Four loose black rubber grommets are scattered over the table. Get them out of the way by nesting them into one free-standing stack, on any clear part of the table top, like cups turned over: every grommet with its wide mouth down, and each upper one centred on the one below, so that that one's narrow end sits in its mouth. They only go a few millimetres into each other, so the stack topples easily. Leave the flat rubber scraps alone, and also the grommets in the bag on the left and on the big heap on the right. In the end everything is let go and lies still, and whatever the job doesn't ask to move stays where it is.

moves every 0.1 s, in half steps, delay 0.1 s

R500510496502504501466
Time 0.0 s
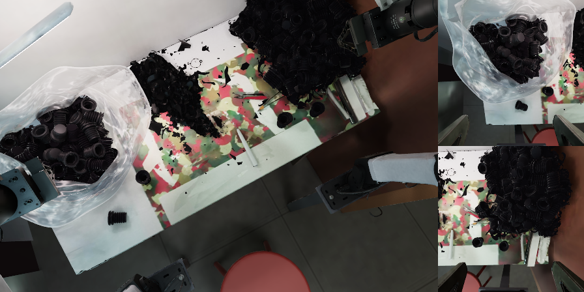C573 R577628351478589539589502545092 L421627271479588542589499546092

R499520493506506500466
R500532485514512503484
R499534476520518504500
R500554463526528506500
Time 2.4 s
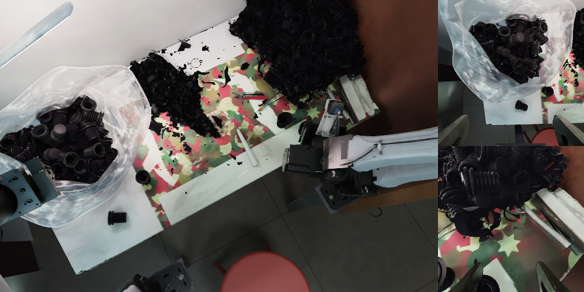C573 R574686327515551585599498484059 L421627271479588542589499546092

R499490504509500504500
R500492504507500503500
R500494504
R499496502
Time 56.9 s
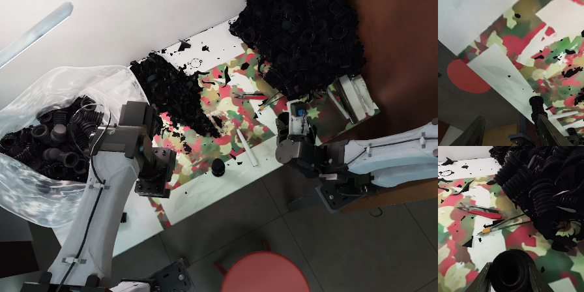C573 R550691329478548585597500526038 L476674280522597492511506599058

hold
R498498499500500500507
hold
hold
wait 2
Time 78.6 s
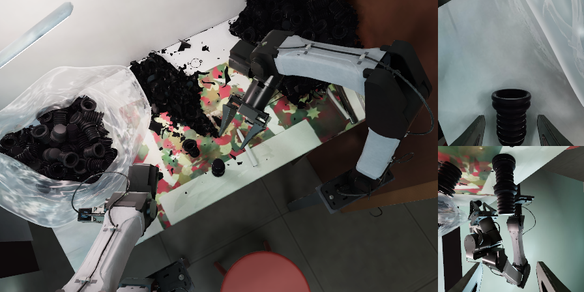C573 R513666304451544425583496444059 L440699260449586497495500600058

R543466532560478522500
R530464527550482520500
R527466524545484518500
R527472519540484514500
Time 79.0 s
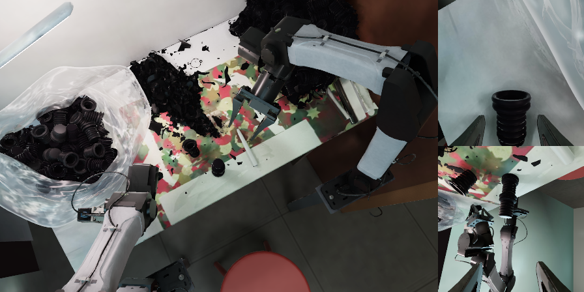C573 R518664308454556431587512452059 L440699260449586497495500600058

R524474516534488512500
R521470517533488513500
R519470516532490513500
R518470514528490511500
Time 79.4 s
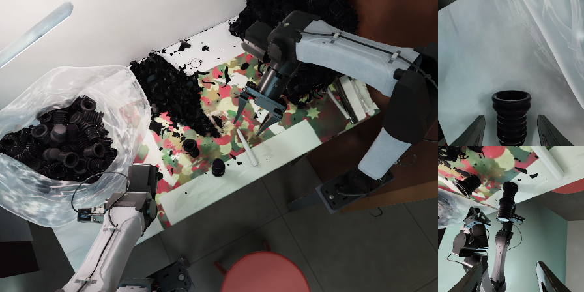C573 R521663310455562436588520457059 L440699260449586497495500600058

R516470513528490511500
R516470513528490511500
R513470510524492510500
R513470510522494509500
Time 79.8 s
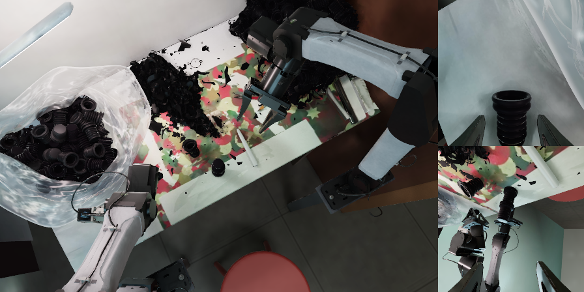C573 R523662312456566440589524461059 L440699260449586497495500600058

R513472510522494509500
R512474509520494508500 L500500500500500500481
R509474506517494507500 L500500500500500500481
R507476503515494506500 L500500500500500500491
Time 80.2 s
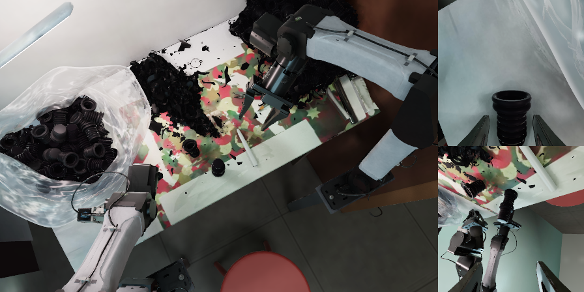C573 R524661313456568442589527463059 L440699260449586497495500600044

R505476504514496508500
R505476504512496507500
R506476502512496507500
R503478503510496506500 L500500500500500500483
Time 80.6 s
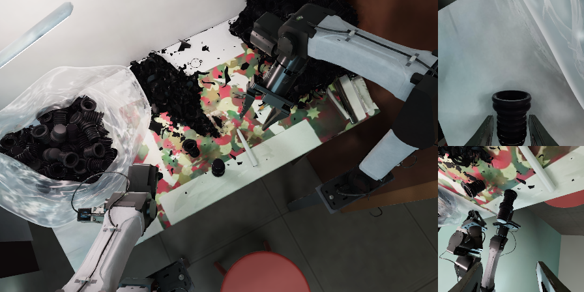C573 R524661313456569442589527464059 L440699260449586497495500600040

R502488501507498505500 L500500500500500500483
R502496501 L500500500500500500491
L500500500500500500494
L500500500500500500494
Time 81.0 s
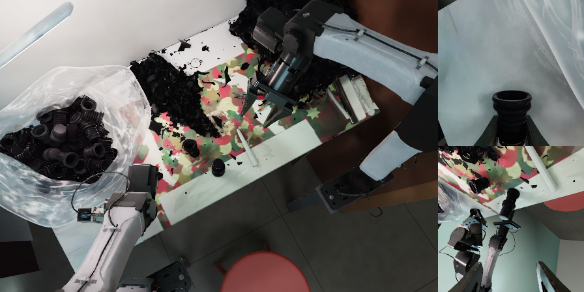C573 R524658313455570445589532467059 L440699260449586497495500600028

L500500500500500500494
L500500500500500500504
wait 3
L502486501500500500506
L502474501
L516460509504500491500
L529450525507498481500
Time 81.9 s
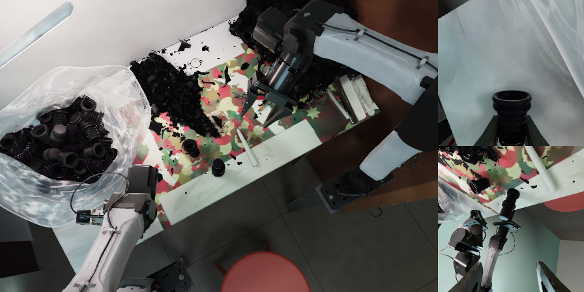C573 R525658314455570445589532467059 L440697258449586495495503600028

L556446538513498462500
L581448541513498447500
L607452545513498430500
L625454548513496419500
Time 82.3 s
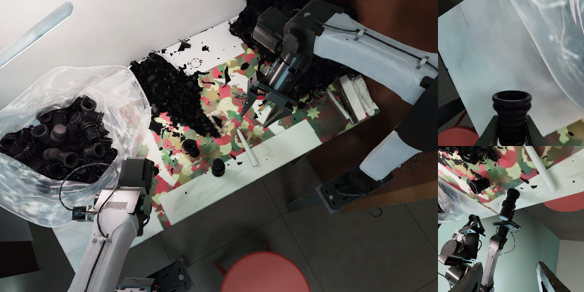C573 R525658314455570445589532467059 L446689261462593496495502600028

L635456550512496410500
L639454551509498407500
L640450554508498404500
L638450558506500403500
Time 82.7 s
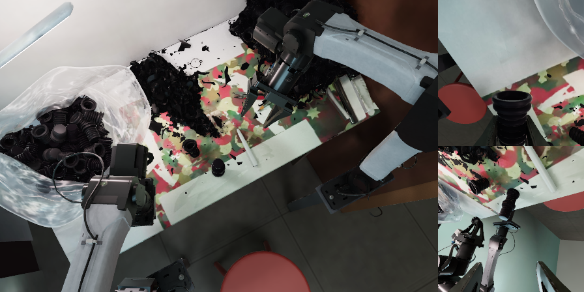C573 R525658313455570445589532467059 L463682268500600502493498600028

L638448560505500403500
L636444563505500401500
L630438567505502401500
L626432572506500403500
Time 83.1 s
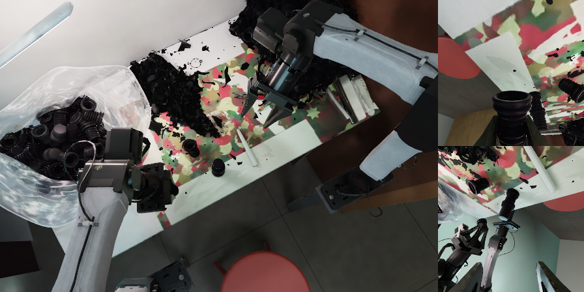C573 R525658313455570445589531467059 L479676276541591504491499600028

L612434569505500412500
L603438561503500417500
L589448547499500428500
L579454538496502436500
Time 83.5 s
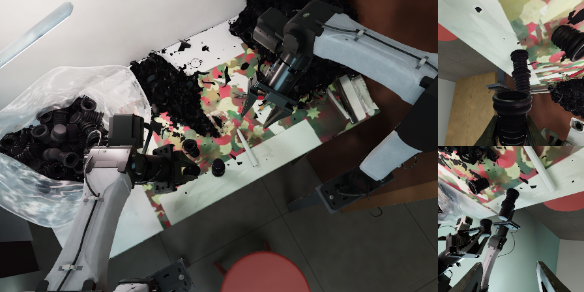C573 R525658313455570445589531467059 L493671287571569510490495599028

L569464526492504445500
L562476518490504451500
L552486510489504459500
L548498500484506464500
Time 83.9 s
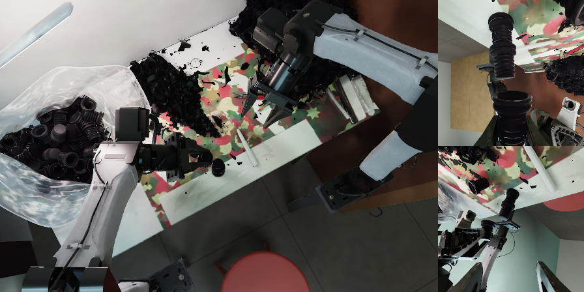C573 R525658313455570445589531467059 L500668293583554513489493599028

L539508490481506471500
L533512487483506478500
L525506486485506483500
L522500489487506484500
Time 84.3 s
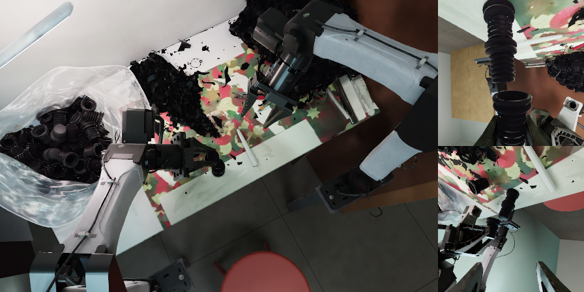C573 R525658313455570445589531467059 L503670294588546512489495599028

L519498490489506485500
L519498490489506485500
L518496492490504487500
L518496492490504487500
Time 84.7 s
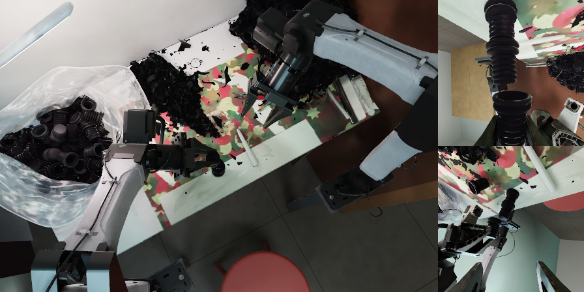C573 R525658313455570445589531467059 L504670294588545511489497599028

L516496493492504488500
L510496496495502491500
L505496498498502495500
L503498499
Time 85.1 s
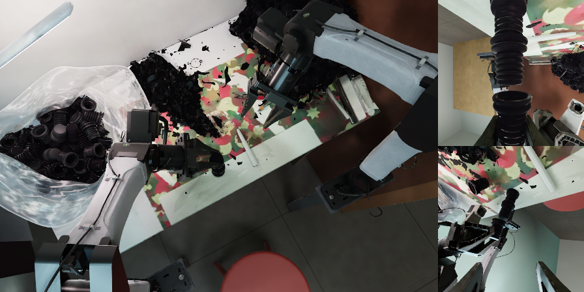C573 R525658313455570445589531467059 L506670293591542508491501600028

hold
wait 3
L502502501
L504506500
L504510501
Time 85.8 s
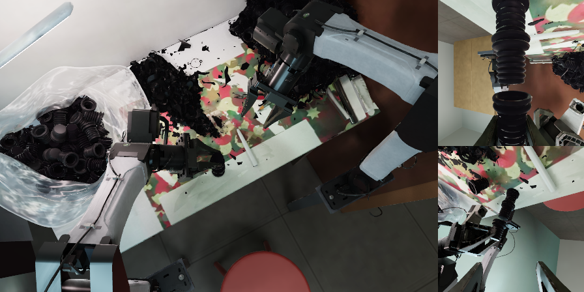C573 R525658313455570445589531467059 L506669293591541507492501600028

L500514500
L499514497
L499514497
L498510499
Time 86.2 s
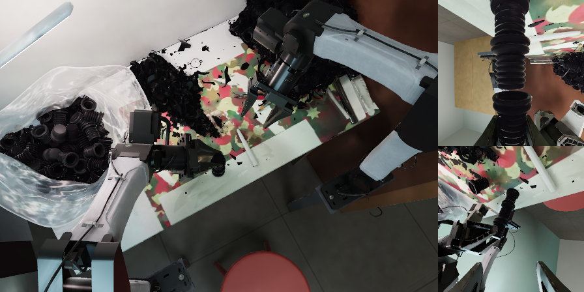C573 R525658313455570445589531467059 L507671293591540507492501600028

L498508499
L498506499
L498506499
L500506500
L500504500
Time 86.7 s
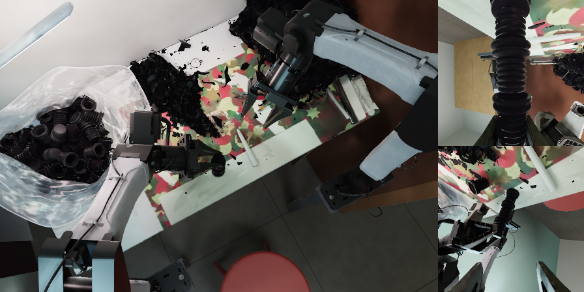C573 R525658313455570445589531467059 L507671293591540507492501600028

hold
hold
hold
hold
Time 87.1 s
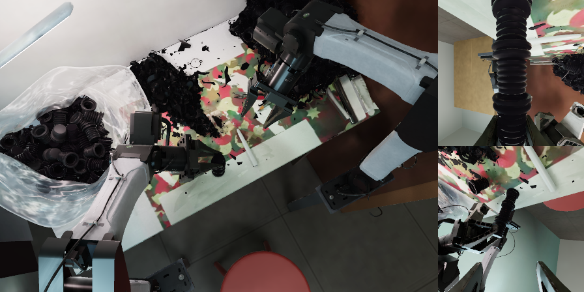C573 R525658313455570445589531467059 L507672293591540507491501600028

L497504501498500499500
L497508501
L499510502497502501500
L499506502
hold
L499500504
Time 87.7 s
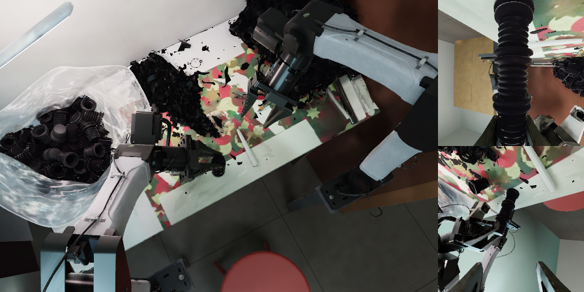C573 R525658313455570445589531467059 L507673293591541506491503600028

L499500504502500501514
L499500504502500501510
L499498504502500501505
L499496504
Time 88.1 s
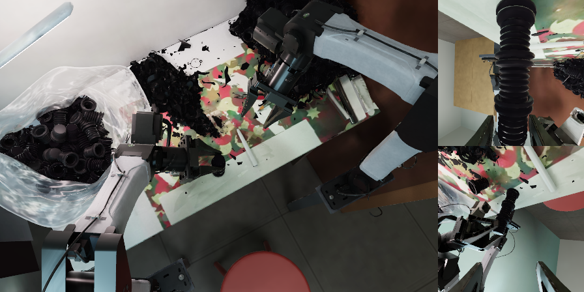C573 R525658313455570445589531467059 L507674293591541506492504600039

L499494504
L499494504
L499494504
L499496504
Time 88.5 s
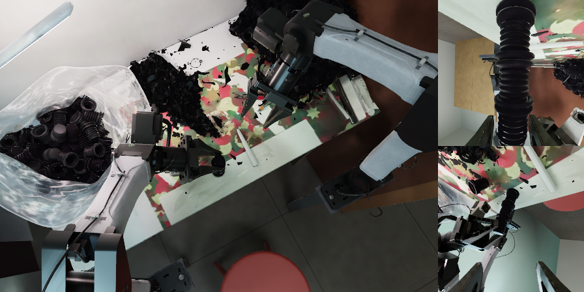C573 R525658313455570445589531467059 L507674293591541506492504600039

L499496502
hold
hold
L500498500500500500540
L500498500500500500540
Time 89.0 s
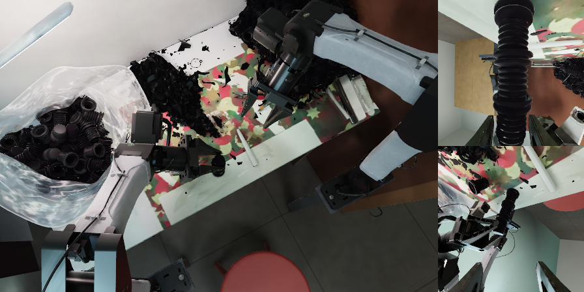C573 R525658313455570445589531467059 L507673293591541506492503600039

L500498500500500500528
L500498500500500500510
L500500500500500500505
hold
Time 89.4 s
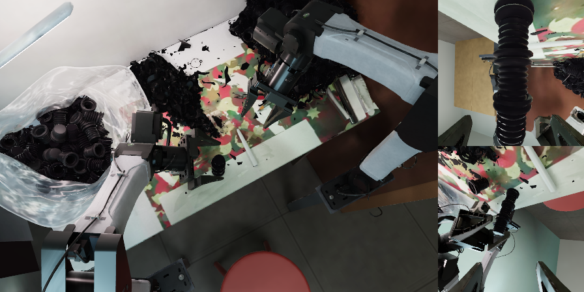C573 R525658313455570445589531467059 L507673293591541506492504600087

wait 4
L496496500
L492494499
L489492500
L484490502
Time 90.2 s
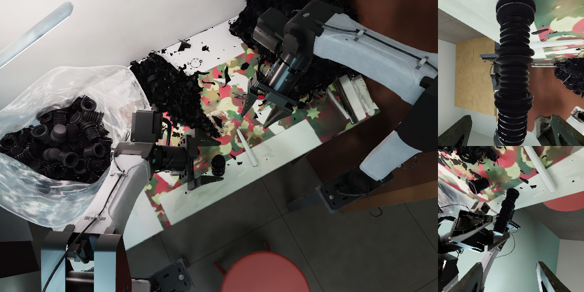C573 R525658313455570445589531467059 L507673292591541505493504600087

L479486504
L477484504507500499500
L475484503511502500500
L475482503511504500500
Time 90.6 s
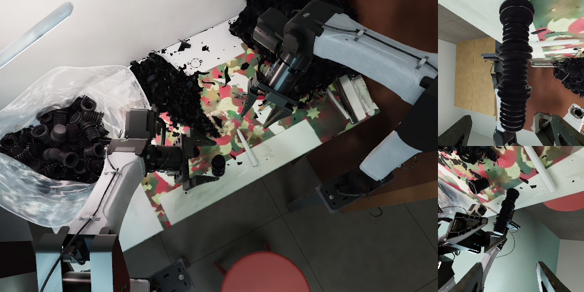C573 R525658313455570445589531467059 L504671292591542505492505600087

L472478506518506503500
L468478509524508505500
L462476509533512509500
L458476509543516515500
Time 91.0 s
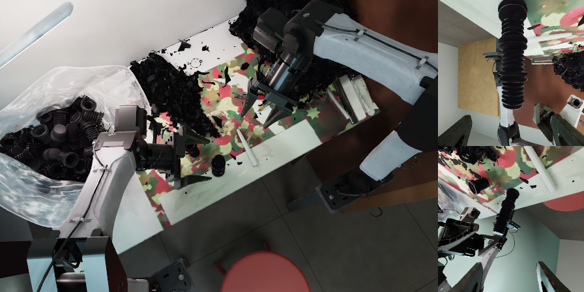C573 R525658313455570445589531467059 L499667292590543505495500600087

L461480512558524521500
L466484514568528525500
L471486514572532529470
L474486511574532530470
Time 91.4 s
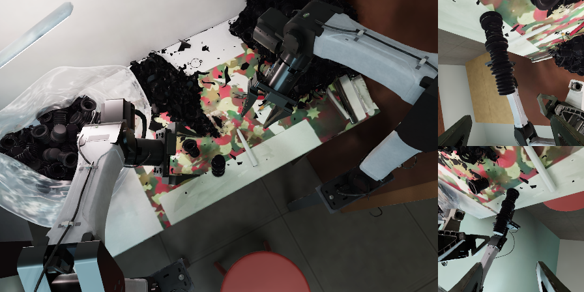C573 R525658313455570445589531467059 L494664294586550507507475597080

L475486509576532531486
L475488509575532532500
L473496513575532532500
L472506510574532532500
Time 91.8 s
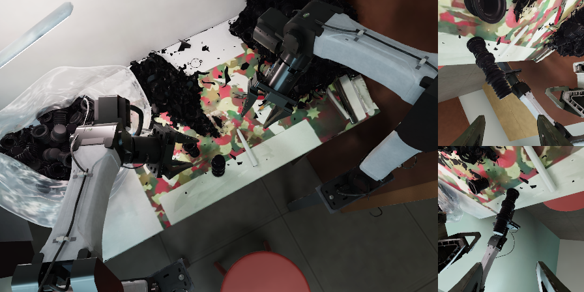C573 R525658313455570445589531467059 L491662296580558513527445579058

L473516504569532532500
L475526498566532533500
L476534501566532533500
L474538500566532533500
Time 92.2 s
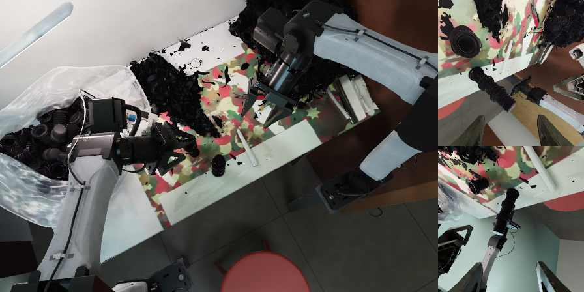C573 R525658313455570445589531467059 L488664299574563524547426548058

L475544498565530532500
L475546497565530532500
L477550497563530532500
L477554497563532532500
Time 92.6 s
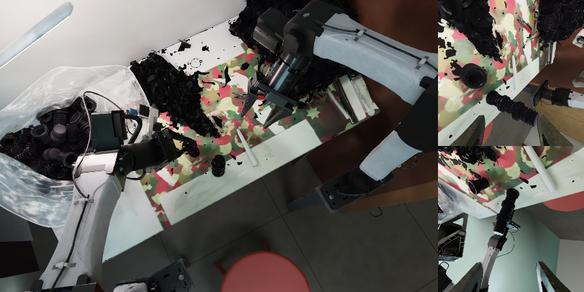C573 R525658313455570445589531467059 L485671301569563536563424512058

L479552494557528529500
L481550493551526529500
L486542492542522523500
L488538493537520521500
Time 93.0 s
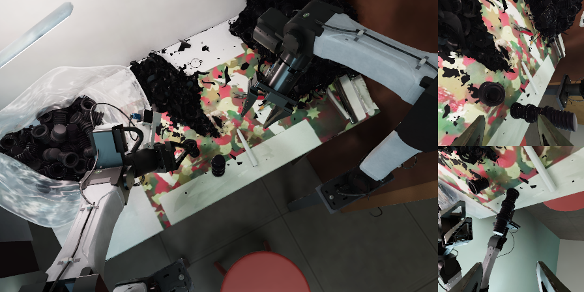C573 R525658313455570445589531467059 L482678302566560546573434480058

L488536491528516516500
L491538490523514513500
L494538489517512511500
L496538488512512507500
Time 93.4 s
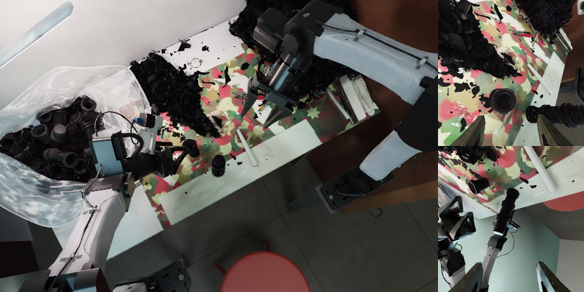C573 R525658313455570445589531467059 L480681304564556552576447463058

L497534486509510506500
L497530486507508503500
L502524486502506501500
L502520486
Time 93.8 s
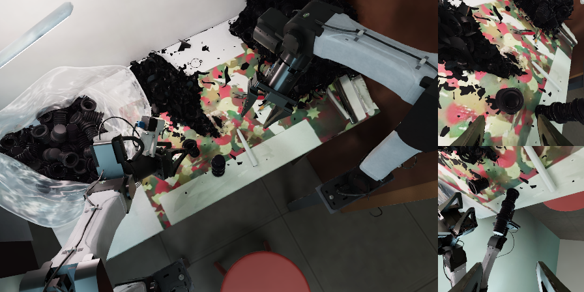C573 R525658313455570445589531467059 L479684304564556553577453457058

L504518484
L503516486
L503516486
L503516486
